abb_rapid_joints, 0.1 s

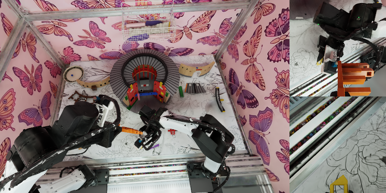R joints 48 110 66 -43 -44 -86, 138 24 60, -50 49 -71, 71 70 -1, 18. L joints -49 69 100 -83 8 -35, 152 99 367, 29 -56 -78, -35 -82 46, 5. Camera 25 7 869, 44 -2 -90, -6 -100 -1
T_ROB_R: MoveAbsJ [48.1,109.5,65.6,-43.0,-43.7,-85.9], vmax, fine, tool0;
T_ROB_R: g_MoveTo 18.0;
T_ROB_L: MoveAbsJ [-48.6,69.5,100.2,-82.6,8.5,-34.7], vmax, fine, tool0;
T_ROB_L: g_MoveTo 5.4;

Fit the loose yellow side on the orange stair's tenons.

T_ROB_R: MoveAbsJ [47.4,109.1,66.5,-45.1,-41.0,-76.3], vmax, fine, tool0;
T_ROB_R: g_MoveTo 0.0;
T_ROB_L: g_MoveTo 0.0;
